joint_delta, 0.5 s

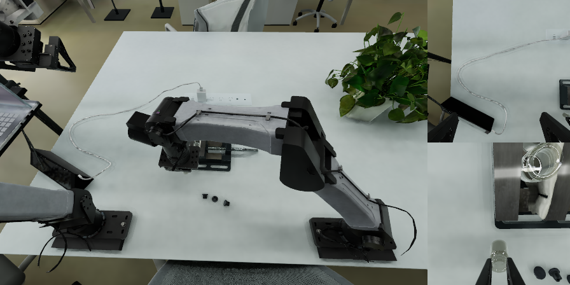R joints 72 141 128 -74 4 74, 161 111 55, 8 2 -100, -4 -100 -2, 18. L joints 12 77 98 -83 6 11, 280 395 318, 48 1 -87, 0 -100 -1, 95. Camera -83 5 563, 56 3 -83, 3 -100 -1

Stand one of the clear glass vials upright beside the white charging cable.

R503500459525496498487
